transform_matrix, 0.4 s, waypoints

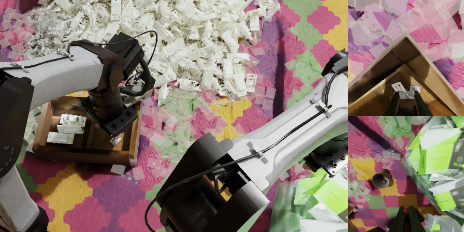R 245 -313 182, -2 2 -100, -57 -82 0, 9. L 277 65 35, 1 -1 -100, -47 -88 1, 21. Camera -86 -175 870, 45 13 -88, 28 -96 0
right matrix: 0.818 -0.575 -0.017 0.245 -0.575 -0.818 0.016 -0.313 -0.023 -0.003 -1.000 0.182; gripper: 0.009
left matrix: 0.881 -0.472 0.006 0.277 -0.472 -0.881 -0.009 0.065 0.010 0.005 -1.000 0.035; gripper: 0.021

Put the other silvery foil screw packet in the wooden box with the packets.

right matrix: 0.818 -0.575 -0.016 0.245 -0.574 -0.818 0.015 -0.313 -0.021 -0.003 -1.000 0.182; gripper: 0.008
left matrix: 0.881 -0.472 -0.020 0.275 -0.472 -0.881 -0.001 0.066 -0.017 0.011 -1.000 0.028; gripper: 0.036
